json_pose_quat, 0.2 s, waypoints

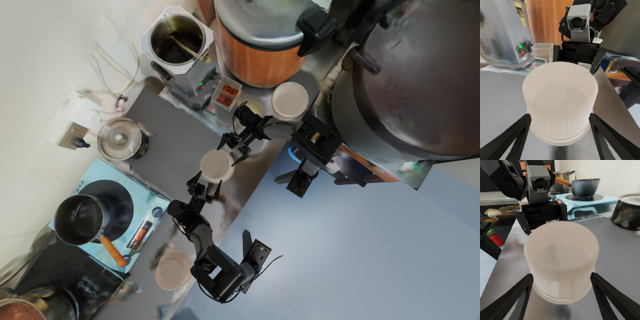R 325 -99 85, 26 91 -32, 96 -29 -3, 87. L 333 13 80, 13 -96 -25, -99 -14 3, 88. Camera 205 -9 1055, 7 -11 -99, -85 -53 0
{"right": {"position": [0.325, -0.099, 0.085], "rotation": [0.359, -0.657, -0.477, -0.461], "gripper": 0.087}, "left": {"position": [0.333, 0.013, 0.080], "rotation": [0.412, 0.601, -0.511, 0.455], "gripper": 0.088}}

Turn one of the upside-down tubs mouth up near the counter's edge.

{"right": {"position": [0.325, -0.095, 0.087], "rotation": [0.360, -0.652, -0.482, -0.461], "gripper": 0.086}, "left": {"position": [0.330, 0.007, 0.084], "rotation": [0.418, 0.593, -0.519, 0.452], "gripper": 0.087}}
